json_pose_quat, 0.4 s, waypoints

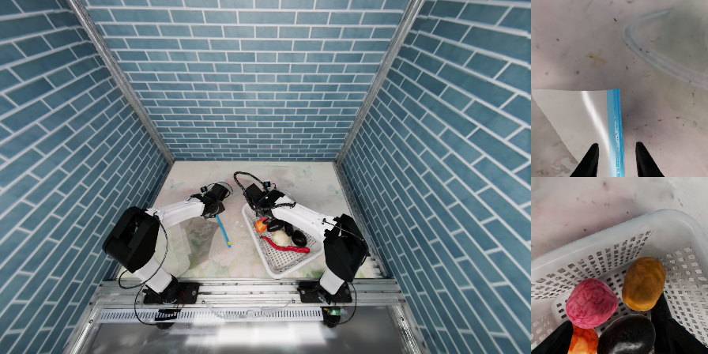R 316 -94 125, 50 -15 -85, 0 -99 17, 81. L 355 203 42, 43 24 -87, 50 -87 1, 35. Camera -57 -61 801, 64 -1 -77, -1 -100 1
{"right": {"position": [0.316, -0.094, 0.125], "rotation": [0.082, 0.963, 0.021, 0.257], "gripper": 0.081}, "left": {"position": [0.355, 0.203, 0.042], "rotation": [0.060, -0.934, -0.252, -0.247], "gripper": 0.035}}

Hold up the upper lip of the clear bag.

{"right": {"position": [0.301, -0.068, 0.110], "rotation": [0.102, 0.974, 0.018, 0.203], "gripper": 0.080}, "left": {"position": [0.347, 0.204, 0.040], "rotation": [0.070, -0.938, -0.251, -0.227], "gripper": 0.034}}
